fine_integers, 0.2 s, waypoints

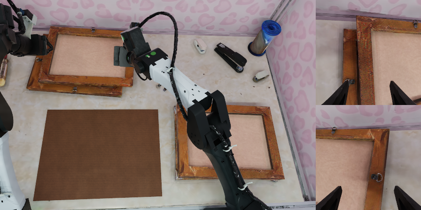R 570 26 86, 64 24 -73, 12 -97 -22, 86. L 592 338 88, 50 -28 -82, -11 -96 26, 67. Camera -8 11 863, 43 -10 -90, -4 -100 9
57008,2644,8569,-27085,-567,-10186,8570,59222,33801,8839,27534,-534,7597,6679

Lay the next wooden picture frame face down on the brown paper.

57008,2644,8569,-27103,-524,-10208,8536,59337,33760,8584,27345,-589,7538,6652
